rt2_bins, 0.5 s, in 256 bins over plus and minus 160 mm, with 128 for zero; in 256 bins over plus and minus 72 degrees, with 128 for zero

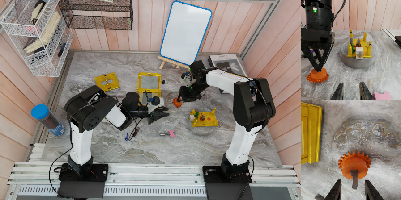R 355 -135 55, 6 39 -92, 22 -90 -37, 31. L 258 -49 98, 10 -98 -16, -100 -10 -1, 23. Camera -151 41 839, 54 -2 -84, 1 -100 2

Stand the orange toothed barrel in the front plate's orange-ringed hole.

0 128 128 128 128 128 128 233 128 128 128 128 128 128 190
